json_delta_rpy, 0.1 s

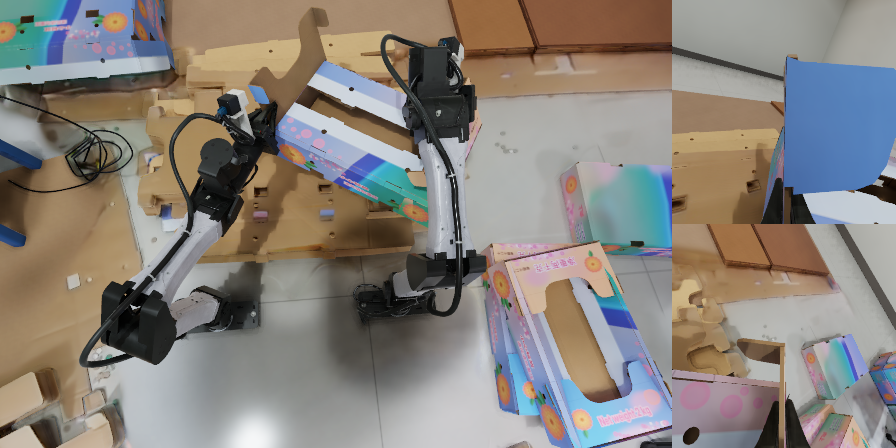R 329 -346 404, 50 -70 -51, -42 -71 57, 3. L 369 43 365, 87 -49 9, -49 -81 32, 3. Camera -151 -29 1017, 36 -6 -93, -8 -100 3

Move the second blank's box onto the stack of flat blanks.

{"right": {"position": {"x": 11.4, "y": 8.7, "z": -4.3}, "rotation": {"roll": 0.0, "pitch": -0.1, "yaw": 1.1}, "grip": 0.00}, "left": {"position": {"x": 3.5, "y": 9.5, "z": -4.1}, "rotation": {"roll": 0.1, "pitch": -0.1, "yaw": 1.3}, "grip": 0.00}}
